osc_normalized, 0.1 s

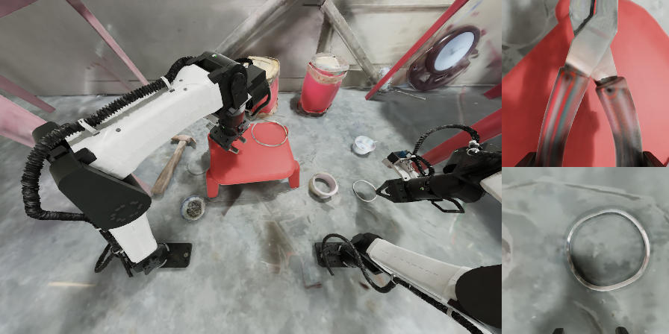R 187 -445 102, 23 3 -97, 11 -99 -1, 32. L 345 77 191, 29 17 -94, 78 -62 13, 64. Camera 41 5 564, 47 0 -88, 0 -100 -1

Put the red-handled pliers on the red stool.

[0.006, -0.003, -0.001, -0.008, -0.014, 0.003, 0.31, 0.000, 0.000, 0.000, 0.000, 0.000, 0.000, 0.52]
